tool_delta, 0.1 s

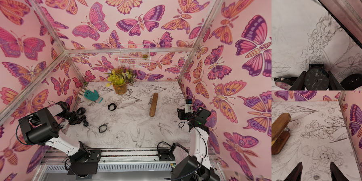R 350 638 328, -2 59 81, 100 2 2, 51. L -510 776 298, 10 99 7, -63 1 78, 40. Camera 798, -1 77 64, 100 1 0

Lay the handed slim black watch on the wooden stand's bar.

R499496500500500500499 L500501496500500500460
